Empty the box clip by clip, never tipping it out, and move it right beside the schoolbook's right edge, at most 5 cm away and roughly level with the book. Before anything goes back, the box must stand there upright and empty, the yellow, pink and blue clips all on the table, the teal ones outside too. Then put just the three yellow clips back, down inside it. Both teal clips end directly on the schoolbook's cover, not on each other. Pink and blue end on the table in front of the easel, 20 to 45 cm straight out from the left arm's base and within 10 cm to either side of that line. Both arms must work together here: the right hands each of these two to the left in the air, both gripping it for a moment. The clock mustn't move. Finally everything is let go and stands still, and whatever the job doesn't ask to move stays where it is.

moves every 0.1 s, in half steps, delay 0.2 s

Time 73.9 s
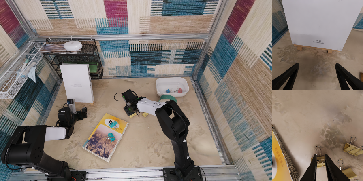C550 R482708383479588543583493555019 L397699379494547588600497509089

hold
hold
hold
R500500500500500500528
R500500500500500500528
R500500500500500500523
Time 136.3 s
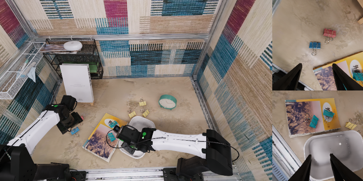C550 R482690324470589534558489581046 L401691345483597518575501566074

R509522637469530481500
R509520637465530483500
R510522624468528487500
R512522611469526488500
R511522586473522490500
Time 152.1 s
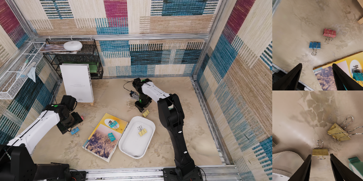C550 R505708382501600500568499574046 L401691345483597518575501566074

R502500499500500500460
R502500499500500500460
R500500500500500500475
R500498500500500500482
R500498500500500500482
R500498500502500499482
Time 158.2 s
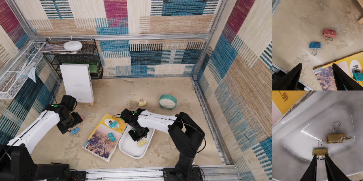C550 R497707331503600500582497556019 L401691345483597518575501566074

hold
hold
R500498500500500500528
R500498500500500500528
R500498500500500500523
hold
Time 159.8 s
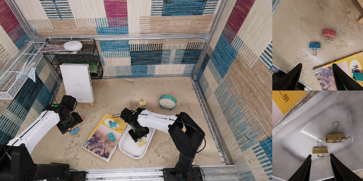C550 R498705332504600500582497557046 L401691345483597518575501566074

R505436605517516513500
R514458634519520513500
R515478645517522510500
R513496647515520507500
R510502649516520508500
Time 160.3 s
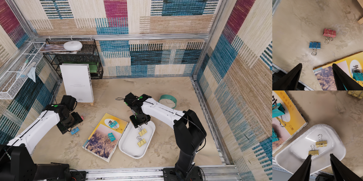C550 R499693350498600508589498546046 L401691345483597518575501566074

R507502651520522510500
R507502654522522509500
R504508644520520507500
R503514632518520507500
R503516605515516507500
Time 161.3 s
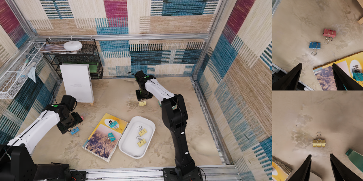C550 R505698399496597526598498521046 L401691345483597518575501566074

R494498512504504505500
R491498512504504505500
R491498512504504505500
R490498510504504505500
R493498510
R493500508
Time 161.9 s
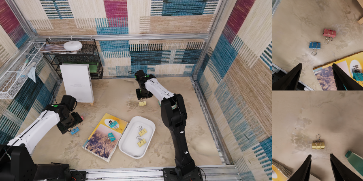C550 R505698401496596527598498520046 L401691345483597518575501566074

R495502504
R496502501
hold
hold
hold
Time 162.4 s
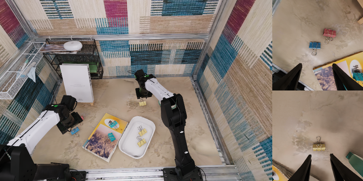C550 R505698402496596528598499518046 L401691345483597518575501566074

hold
R496514511
R491526522502498499500
R489538526
R491544522
R497536517
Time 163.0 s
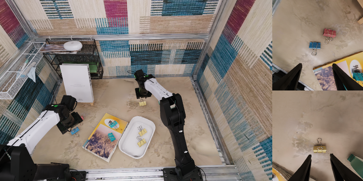C550 R504700404495596528598500518046 L401691345483597518575501566074

R498528514
R498518511
R501518504500498500500
R503518498
R504518492
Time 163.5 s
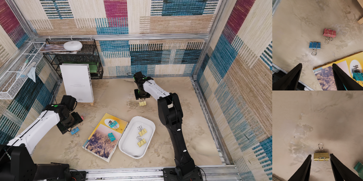C550 R502706407495595530598500518046 L401691345483597518575501566074

R504512492
R502508493
R504508495
R504508495
R504508495
R504508495
R504508495
R504506495
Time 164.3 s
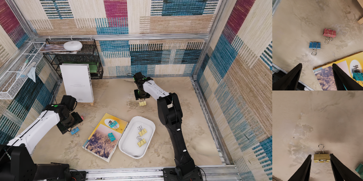C550 R502707407495596529598500519046 L401691345483597518575501566074

R503504498
hold
hold
hold
hold
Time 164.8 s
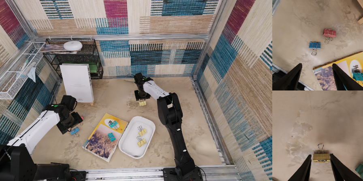C550 R503708406495596528598499519046 L401691345483597518575501566074

hold
R497500500500500500460
R498500501500500500460
R498500501500500500475
R500500500500502500482
R497500500500500500482
R500500500500500500482
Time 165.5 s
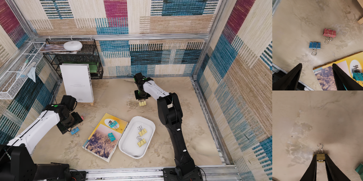C550 R503708406495596528598499519019 L401691345483597518575501566074

R500500500
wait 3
R501486492496500498490
R505472484492498496490
R503436480495490496490
R500400483499482498490
R486384453504468502490
R475372422508460504490
R465380374508452504490
R451384350510448507490
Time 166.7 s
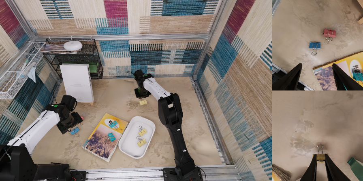C550 R503701403495597524596498527019 L401691345483597518575501566074

R446408336510446507490
R449430339512446509490
R453458341510448507490
R454474343510450507490
R455482342509452508490
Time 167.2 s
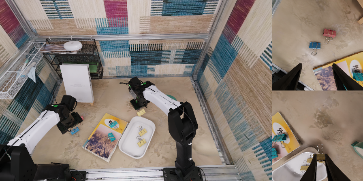C550 R496688371488597520583499556019 L401691345483597518575501566074

R457484343510452510490
R460484355508456511490
R463486368508460511490
R469486394507468510490
R474486410506474511490
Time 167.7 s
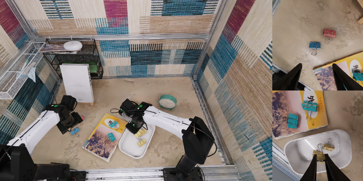C550 R487690334482597514557499582019 L401691345483597518575501566074

R482484439504482509490
R488482457504488509490
R493480478504496509490
R497480490504500509490
R498478497504502509490
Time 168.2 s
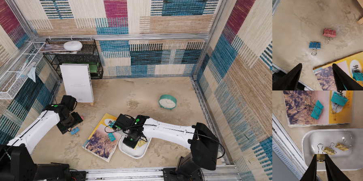C550 R484691321480597511544499590019 L401691345483597518575501566074

R498478497504502509490
R498478497504502509490
R498478497504502509490
R498480497505500506490
R499488498
hold
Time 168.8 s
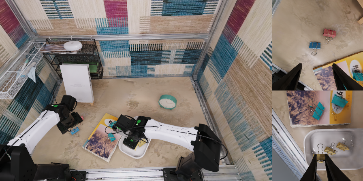C550 R484690320477597512545499589019 L401691345483597518575501566074

hold
hold
R484518512502500503490
R467534522504502509490
R463564524503502508490
R466586525
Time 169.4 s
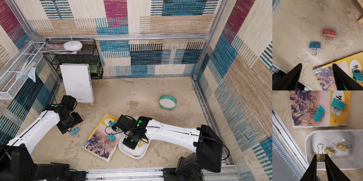C550 R482689320474595514544499590019 L401691345483597518575501566074

R479586518500504500490
R488570514500504500490
R493546510500502500490
R499534508499502498490
R500524507
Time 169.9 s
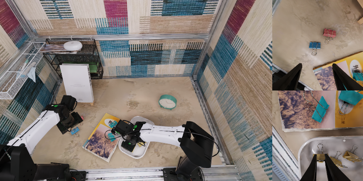C550 R480703321475596513545500589019 L401691345483597518575501566074

R502520506
R504516505
R504516505
R504516505
R505516504
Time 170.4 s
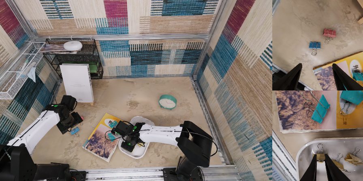C550 R479705322474596514545500589019 L401691345483597518575501566074

R505514504
R504506502
hold
hold
hold
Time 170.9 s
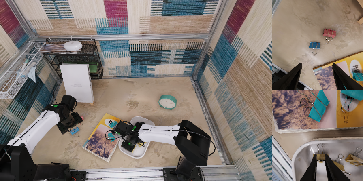C550 R480707322476596513546500589019 L401691345483597518575501566074

R500500500500500500528
R500500500500500500528
R500500500500500500523
hold
hold
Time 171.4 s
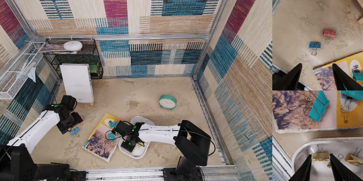C550 R480707322476596513546500589045 L401691345483597518575501566074

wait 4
R511488494499500496500
R522476489497500492500
R533446483496500491500
R534412482497500492500
R525374487
R525358487
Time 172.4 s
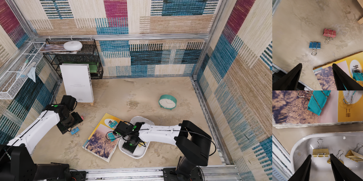C550 R483705320481598510546500589046 L401691345483597518575501566074

R526374488500500500500
R527394485500500500500
R521426487500500500500
R511442492501500502500
R508460494
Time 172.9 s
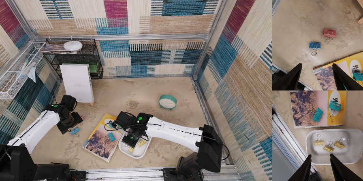C550 R484682321476596513546500589046 L401691345483597518575501566074

R506470495
R504476495
R502476496
R500476497
R500474497
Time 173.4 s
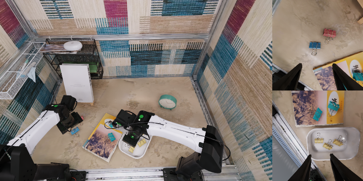C550 R485679320478597512546500589046 L401691345483597518575501566074

R500476497
R500484497
R500494497
hold
hold
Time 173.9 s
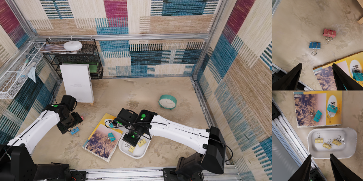C550 R485676320475596513546500589046 L401691345483597518575501566074

hold
hold
hold
hold
hold
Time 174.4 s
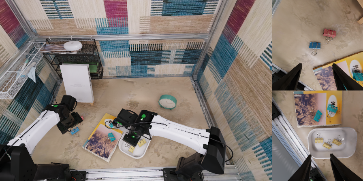C550 R486676320476596513546499589046 L401691345483597518575501566074

hold
hold
hold
hold
hold
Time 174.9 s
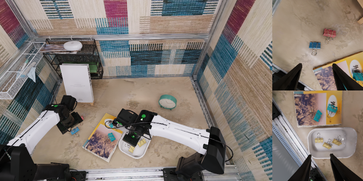C550 R486676320476596513546499589046 L401691345483597518575501566074

hold
hold
hold
hold
hold
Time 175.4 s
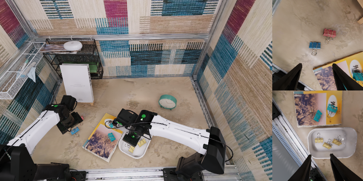C550 R486676320476596513546499589046 L401691345483597518575501566074

done
